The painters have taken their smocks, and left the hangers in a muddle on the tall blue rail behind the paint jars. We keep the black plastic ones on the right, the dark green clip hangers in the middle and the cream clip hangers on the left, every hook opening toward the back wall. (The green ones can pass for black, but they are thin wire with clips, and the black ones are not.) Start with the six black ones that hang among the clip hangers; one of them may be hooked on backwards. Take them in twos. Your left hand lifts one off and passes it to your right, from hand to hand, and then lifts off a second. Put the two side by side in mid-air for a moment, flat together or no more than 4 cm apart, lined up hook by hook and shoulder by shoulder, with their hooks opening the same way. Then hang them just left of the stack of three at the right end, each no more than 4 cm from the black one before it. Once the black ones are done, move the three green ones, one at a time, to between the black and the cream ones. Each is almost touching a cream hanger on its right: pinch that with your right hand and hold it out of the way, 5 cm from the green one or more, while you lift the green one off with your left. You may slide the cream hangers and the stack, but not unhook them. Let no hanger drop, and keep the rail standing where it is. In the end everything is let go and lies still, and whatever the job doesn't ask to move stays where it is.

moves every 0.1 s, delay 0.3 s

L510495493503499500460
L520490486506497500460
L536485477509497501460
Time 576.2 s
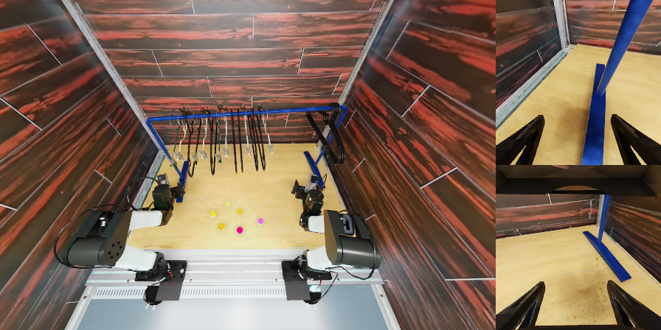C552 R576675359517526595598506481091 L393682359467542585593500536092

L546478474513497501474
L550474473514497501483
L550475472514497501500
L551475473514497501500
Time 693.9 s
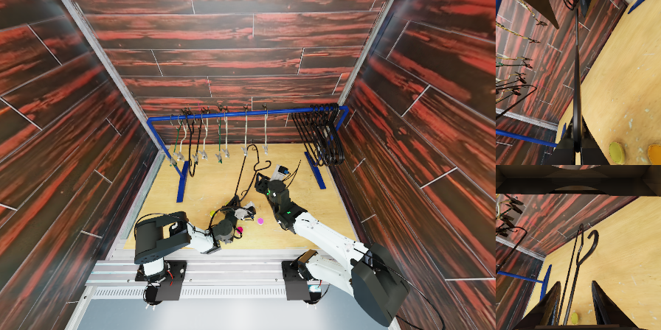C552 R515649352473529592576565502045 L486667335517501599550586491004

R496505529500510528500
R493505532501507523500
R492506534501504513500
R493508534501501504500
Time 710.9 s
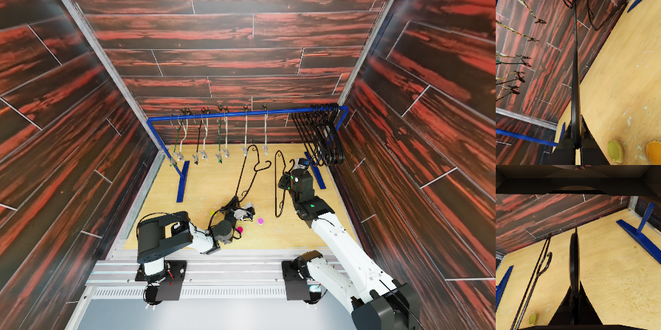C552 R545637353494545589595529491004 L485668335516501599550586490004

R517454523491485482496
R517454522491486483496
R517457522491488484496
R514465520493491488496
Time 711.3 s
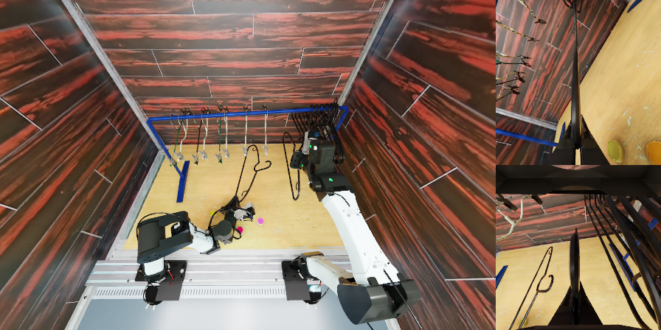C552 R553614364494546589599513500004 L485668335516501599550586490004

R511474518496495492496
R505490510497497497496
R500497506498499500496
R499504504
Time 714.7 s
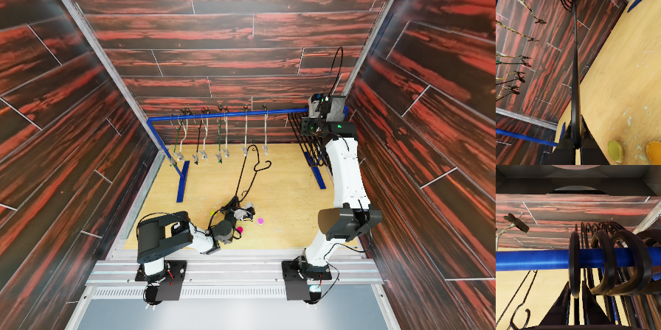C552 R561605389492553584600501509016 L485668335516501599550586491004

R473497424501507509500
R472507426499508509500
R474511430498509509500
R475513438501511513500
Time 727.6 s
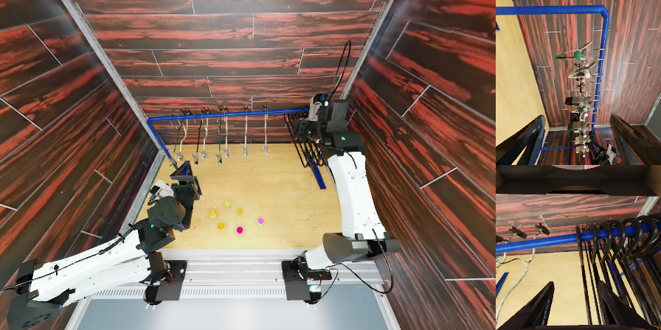C552 R553593371494543590598518498080 L447613334494497600502400497090

R491489466513525544500
R487495473516523547500
R483498479519521548500
R481504485520519548500
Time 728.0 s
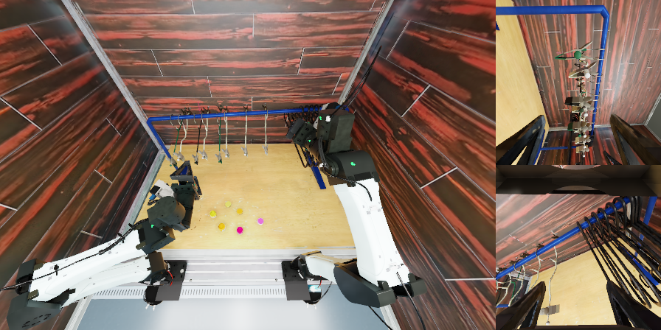C552 R546588356497534594583553484089 L447613334494497600502400497090

R480509489520518548500
R481513491519517548500
R482514490519517548500
R480518490518517546500
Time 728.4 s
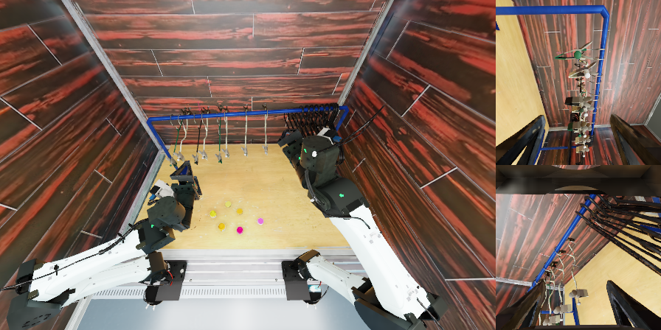C552 R535593348497518598552584486089 L447613334494497600502400497090

R479520490516516543500
R481521492511512533500
R484521495507509522500
R492515499502505510500
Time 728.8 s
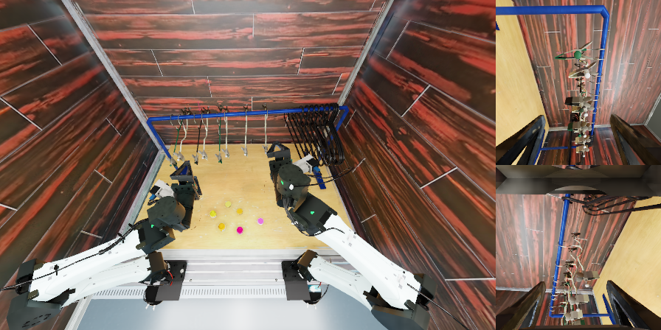C552 R523603343501504600514599496089 L447613334494497600502400497090

R498510501499502500500
R502506503498502497500
R502506503497502496500
R502507503497502496500
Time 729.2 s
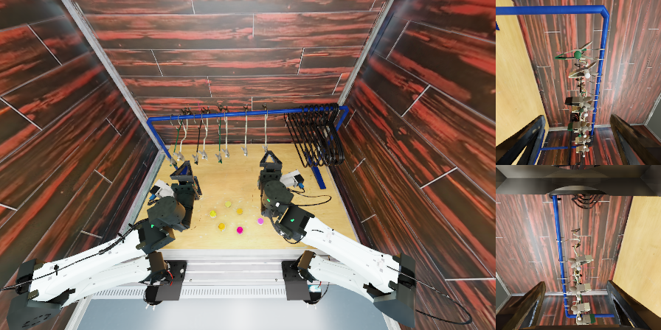C552 R518607341504499600498600501089 L447613334494497600502400497090

R501506503497502496500
R501506503497502496500
R502506503497502496500
R501506503497502497500
R500505502498501497500
R500502502
hold
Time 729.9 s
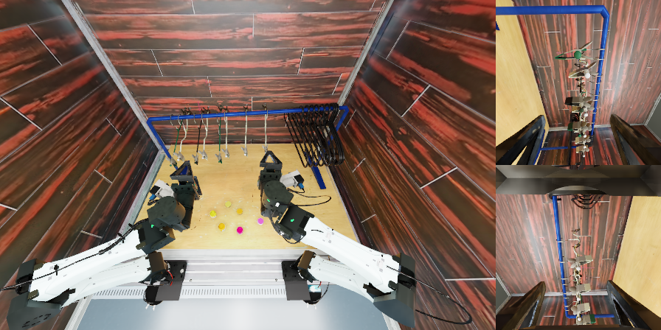C552 R518608341504500600500600500089 L447613334494497600502400497090

R501498500
R501498500
hold
hold
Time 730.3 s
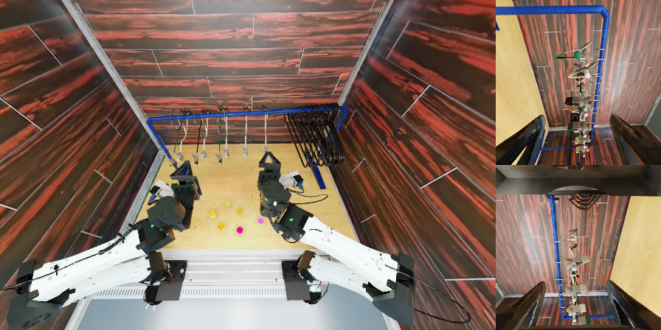C552 R518609342505501600502600499089 L447613334494497600502400497090

R498497515501500503500
R495496530502500506500
R495498541502500505500
R492500543502497504500
R495499537502496503500
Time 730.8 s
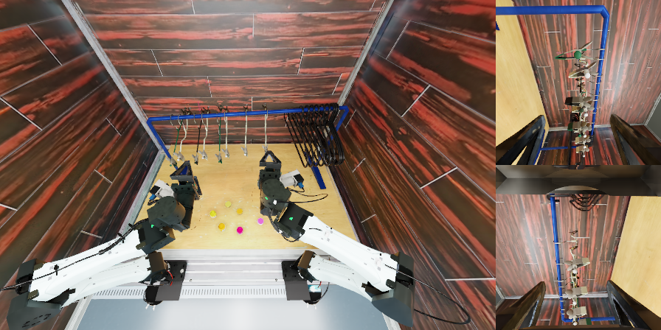C552 R519609346508501600501600498089 L447613334494497600502400497090

R497495532502496503500
R497495517502497503500
R497496504502498503500
R496498498502498503460
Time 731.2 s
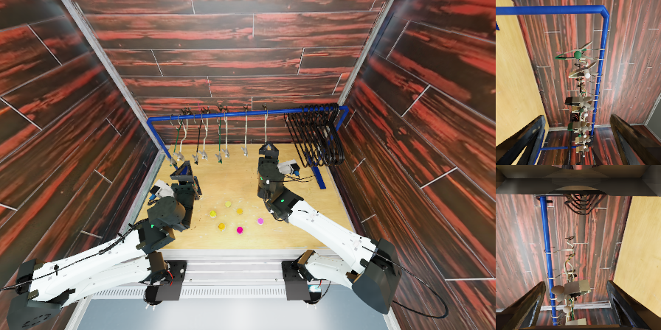C552 R520612359511503599502600496089 L447613334494497600502400497090

R496497498502498503460
R496498498502498503470
R496498498501498503489
R495498498501498503489
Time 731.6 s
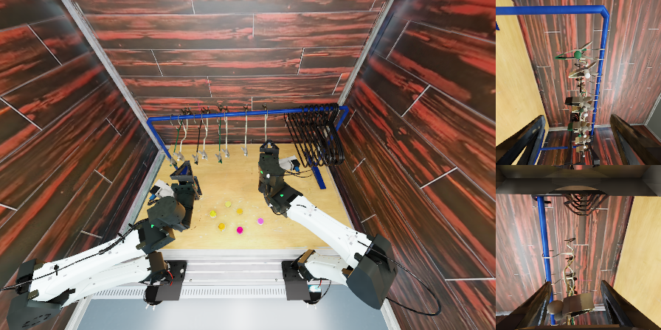C552 R521611361511503599502600497053 L447613334494497600502400497090

R495498498501497503489
R496498498501498502490
R497498498
R498498498
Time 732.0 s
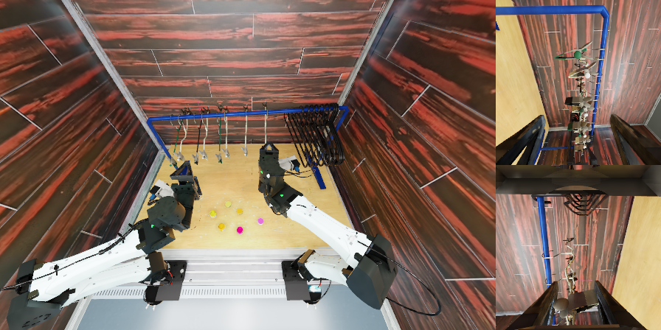C552 R521611361511503599501600497053 L447613334494497600502400497090

R499498499
R500498499
R500498499
R501498499
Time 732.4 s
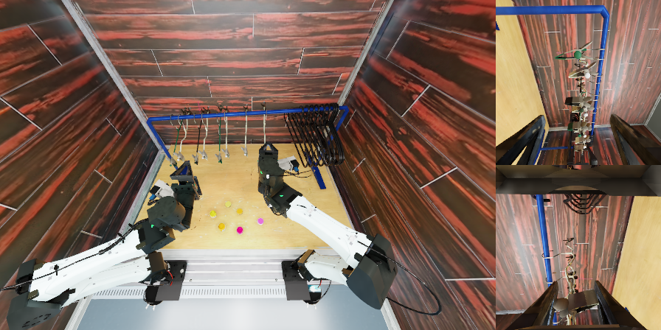C552 R520611361510503599501600497053 L447613334494497600502400497090

hold
hold
hold
hold
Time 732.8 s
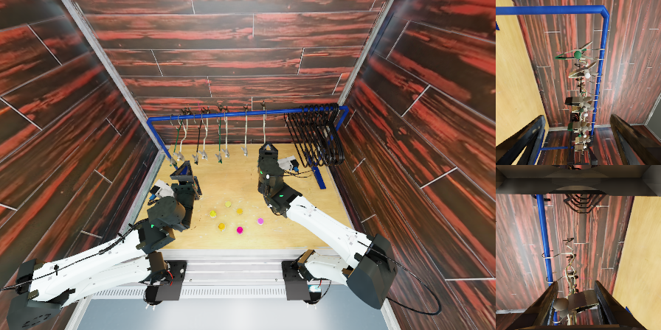C552 R520611361510503599500600497053 L447613334494497600502400497090

hold
hold
hold
hold
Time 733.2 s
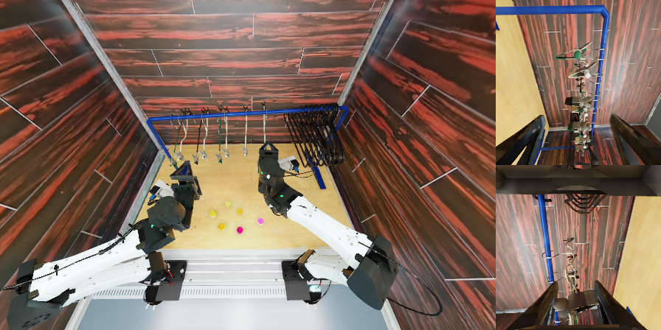C552 R520610361510502599500600498053 L447613334494497600502400497090

R485501499500494500490
R470501498501488500490
R465501497501486500490
R466503498500487500490
R482506502499494499490
R495507504498499498490
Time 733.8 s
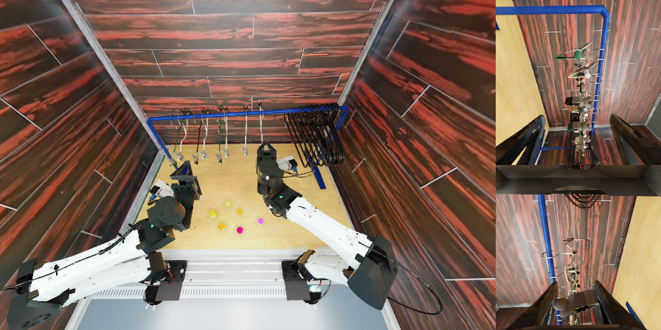C552 R514610359502501600498600499053 L447613334494497600502400497090

R499506505499501498537
R500505505499501498537
R500507503498501498525
R500509501498502497500
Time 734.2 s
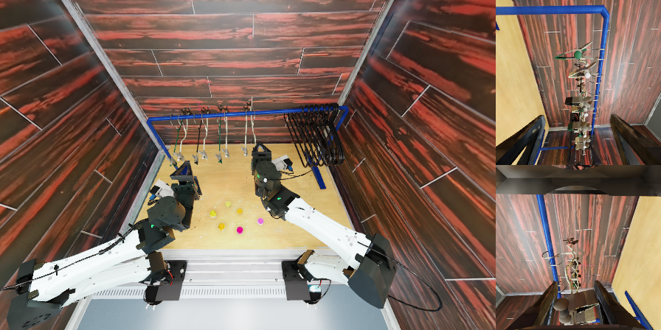C552 R511610358496501600498600499064 L447613334494497600502400497090

R504511489497504496500
R507512476497505496500
R504507463498506497500
R503500456499508498500
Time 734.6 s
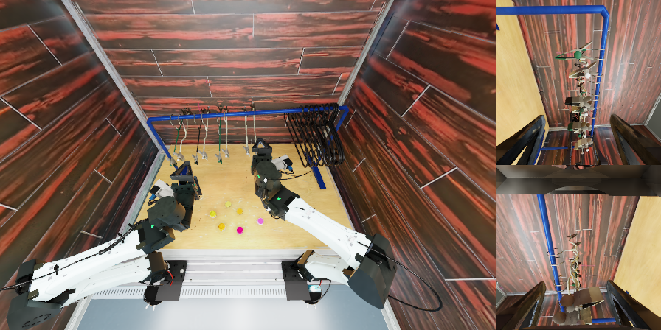C552 R510610358496501600498600499089 L447613334494497600502400497090

R481497465499506499500
R463502477499505499500
R449507489498504497500
R441505494498503497500
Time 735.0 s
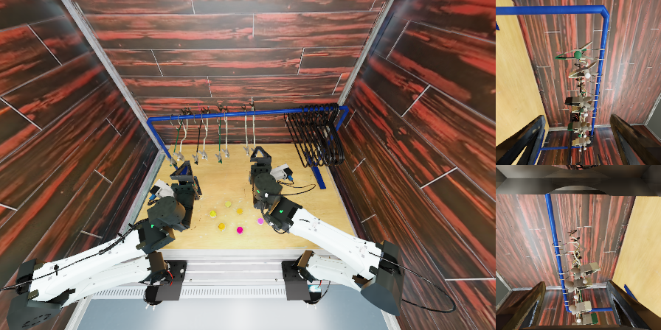C552 R508608346496499600496600501089 L447613334494497600502400497090

R450502496499502497500
R460499496499501498500
R480501500499502497500
R493502503499502497500
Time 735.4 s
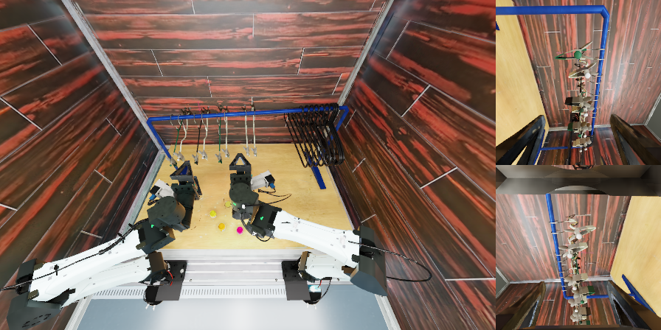C552 R487610339493501600498600499089 L447613334494497600502400497090

R499504505499502496500
R500505504499502496500
R499505504499502496500
R499505504499502496500
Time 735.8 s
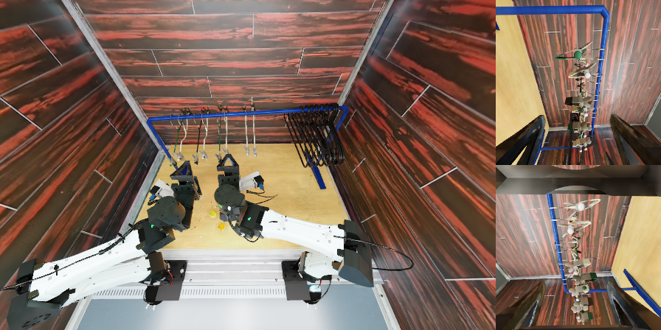C552 R483609339492500600497600499089 L447613334494497600502400497090

R500505504499502496500
R499505504499502496500
R499505504499502496500
R499504503499502497500
R499503502
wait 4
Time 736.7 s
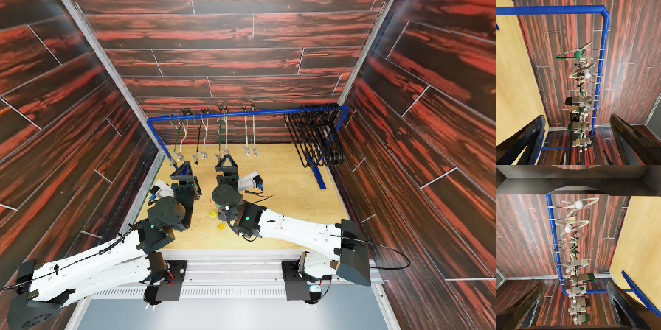C552 R482610339494501600500600499089 L447613334494497600502400497090

hold
R494499514501499500500
R488498528501498501500
R487500538
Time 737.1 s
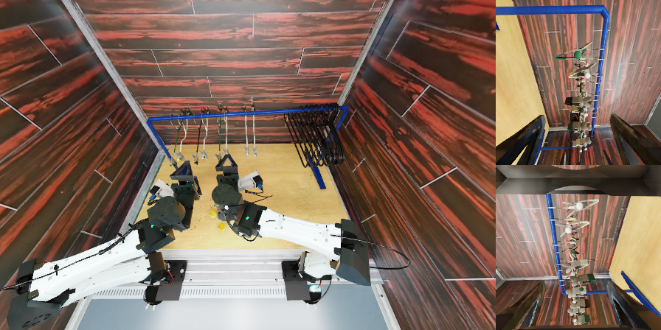C552 R482610339494501600500600499089 L447613334494497600502400497090

R488501539500496501500
R491500533500495501500
R493497529501496502500
R495497514501497502500
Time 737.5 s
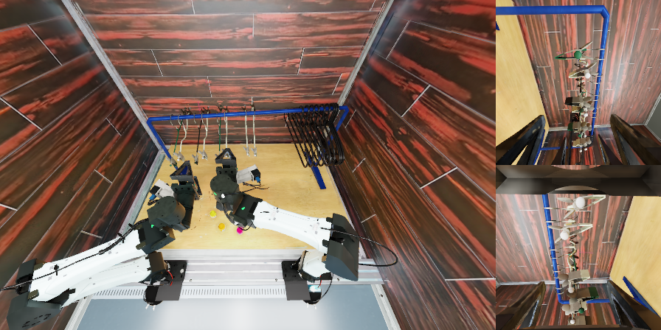C552 R481611350498502600502600498089 L447613334494497600502400497090

R496498502
R496498496501497501460
R496498496501497502460
R498498496501497502470 L501498500
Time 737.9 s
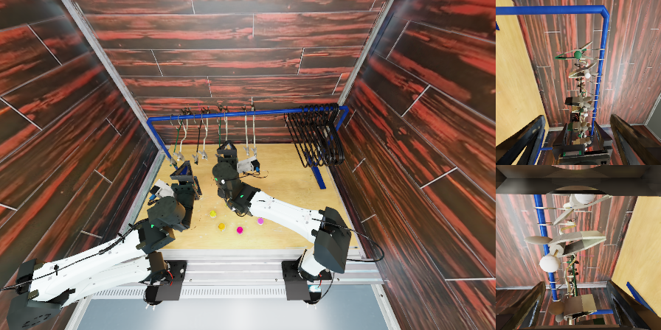C552 R482611358498502600501600498089 L447613334494497600502400497090

R500497497501497502489 L502496500500499499500
R509498498501497502489 L511494500501498498500
R518498498501497502490 L519492500502497496500
R528498498501497502490 L531488500502498495500
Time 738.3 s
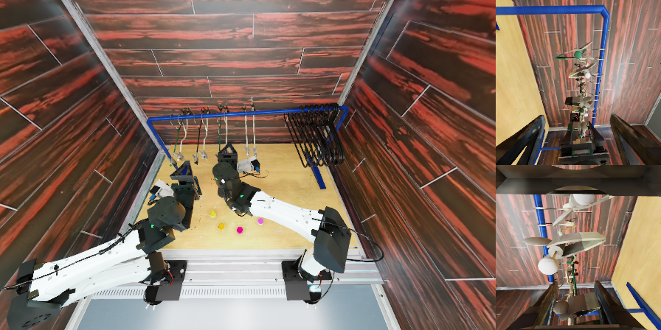C552 R482611358498502600502600498053 L447613334494498600502400498090

R535499498 L537485500503498494500
R534499498500499501490 L540483500503498494500
R531499497 L541486500503498495500
R517499495500499501490 L536487501502499497500
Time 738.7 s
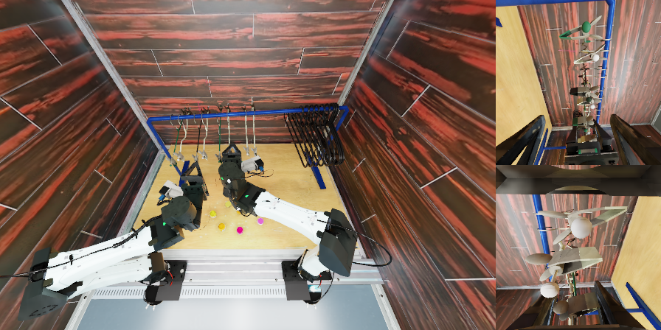C552 R488611359497502600501600498053 L457615335493499600504400499090

R506499494 L531488501502499497500
R500499494 L517489501502500498500
R499499494 L507490500
R499499494501498502490 L500491500
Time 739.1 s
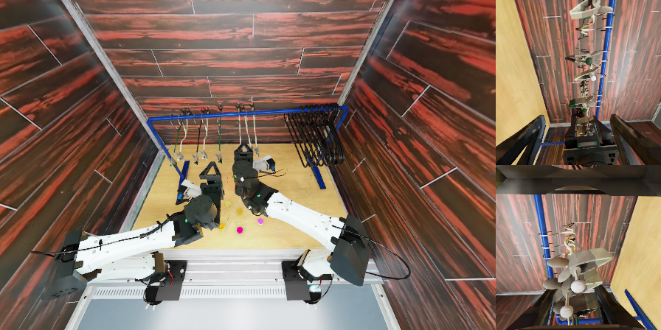C552 R496611359500502600502600498053 L470615336493499600503400499090

R499499495501498502490 L500491499
R499499495501498502490 L500491499
R499499495501498502490 L500492499
R499499495501498502490 L500492499
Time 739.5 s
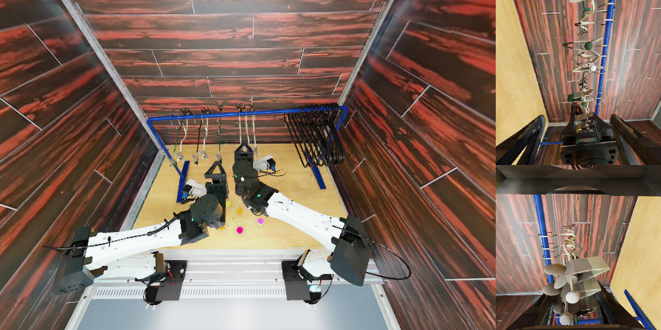C552 R496611359500502600502600498053 L472615336493498600503400498090

R499499495 L500492499
R499499496 L500493500
R499499498 L500494500
L500496499
